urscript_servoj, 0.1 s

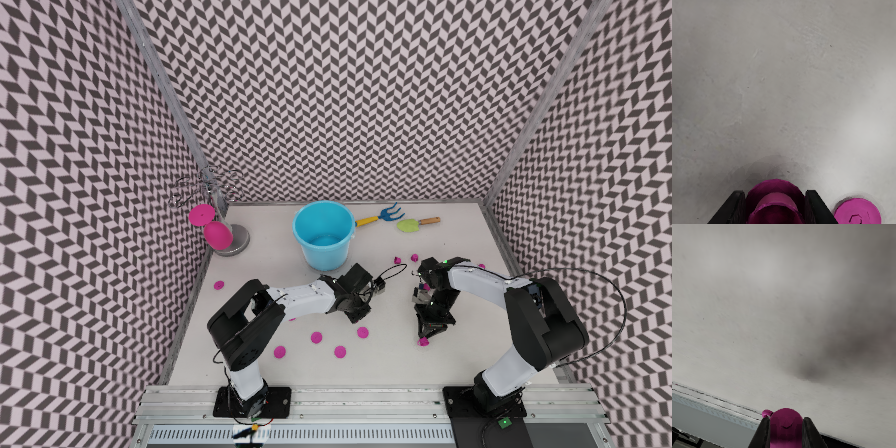R joints 20 95 52 -64 -21 10, 166 -178 47, -39 25 -89, 6 -95 -29, 19. L joints -48 101 57 -20 4 11, 251 3 43, 21 -37 -90, -87 -50 0, 34. Camera -102 65 887, 64 2 -77, 0 -100 -2
servoj([0.3516, 1.6662, 0.9160, -1.1088, -0.3718, 0.1777]) # right
rq_move(202) # right
servoj([-0.8357, 1.7660, 0.9974, -0.3575, 0.0726, 0.1927]) # left
rq_move(161) # left

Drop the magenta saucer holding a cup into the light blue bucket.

servoj([0.3533, 1.6769, 0.8371, -1.0315, -0.3646, 0.1823]) # right
rq_move(219) # right
servoj([-0.8357, 1.7660, 0.9973, -0.3575, 0.0741, 0.1927]) # left
rq_move(179) # left
